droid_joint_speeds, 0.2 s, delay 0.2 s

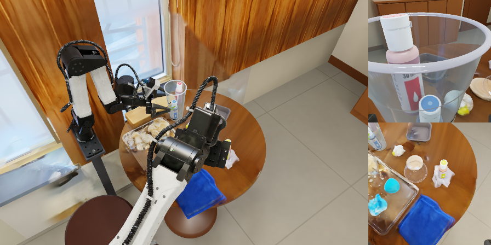R joints 27 65 83 -65 -8 -8, 248 -160 326, 54 43 -73, 62 -79 0, 94. L joints 0 99 12 78 31 4, 349 225 114, 85 -51 -14, -51 -86 1, 94. Camera -37 -503 944, 35 54 -76, 84 -54 0

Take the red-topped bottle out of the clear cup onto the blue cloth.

[0.00, 0.00, 0.00, 0.00, 0.00, 0.00, 0.00, -0.06, 0.22, 0.07, 0.15, -0.09, 0.01, 0.00]
